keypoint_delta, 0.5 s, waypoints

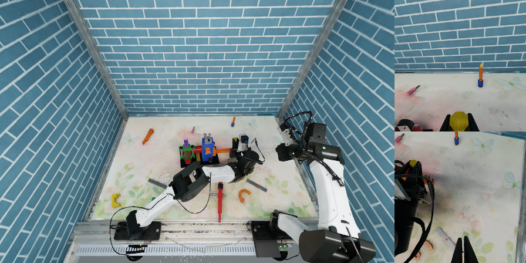R 356 605 398, -15 79 60, 97 0 23, 0. L 203 703 526, -14 4 99, 99 5 13, 17. Camera 861, 0 77 64, 100 1 0

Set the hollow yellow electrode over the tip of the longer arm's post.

R500500500500500501500500501 L510511498486493497521496503
